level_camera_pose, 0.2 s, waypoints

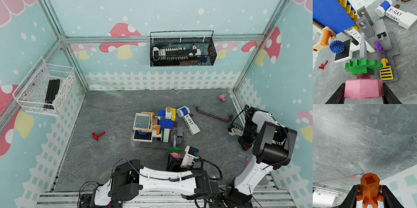R 509 837 379, 19 95 -25, 78 1 62, 39. L 88 718 268, -20 50 84, 85 52 -11, 57. Camera 892, 0 77 63, 100 0 0
R627709345519595475578501562039 L522680317480550584585552489057

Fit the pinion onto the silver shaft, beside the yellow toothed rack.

R627709345519595476578500562000 L522680317480550584585552489017
